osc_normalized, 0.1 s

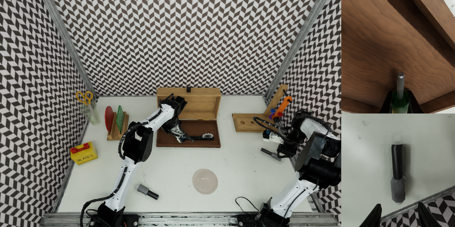R 297 -470 62, 0 0 -100, 84 -55 0, 50. L 450 75 24, 13 9 -99, -62 79 -1, 21. Camera -119 57 879, 63 1 -77, 0 -100 -2

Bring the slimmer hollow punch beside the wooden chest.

[0.000, 0.000, 0.000, 0.000, 0.000, 0.000, -0.06, 0.000, 0.000, 0.000, 0.000, 0.000, 0.000, 1.00]
